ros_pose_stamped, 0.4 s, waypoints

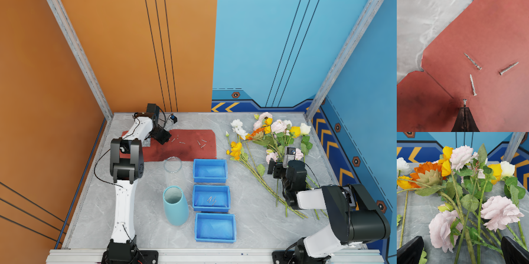R 380 -314 84, 90 -14 -41, -13 -99 6, 94. L 543 224 27, 27 -29 -92, -70 -71 2, 1. Camera -121 55 900, 63 1 -77, 0 -100 -1
right_pose: {position: {x: 0.3797, y: -0.3136, z: 0.0835}, orientation: {x: 0.840, y: -0.037, z: 0.538, w: 0.058}}
right_gripper: {position: 0.0940}
left_pose: {position: {x: 0.5432, y: 0.2245, z: 0.0266}, orientation: {x: 0.907, y: -0.371, z: 0.182, w: 0.087}}
left_gripper: {position: 0.0012}

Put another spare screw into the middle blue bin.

right_pose: {position: {x: 0.3798, y: -0.3136, z: 0.0837}, orientation: {x: 0.840, y: -0.037, z: 0.538, w: 0.058}}
left_pose: {position: {x: 0.5318, y: 0.2382, z: 0.0906}, orientation: {x: 0.903, y: -0.373, z: 0.198, w: 0.084}}
left_gripper: {position: 0.0000}
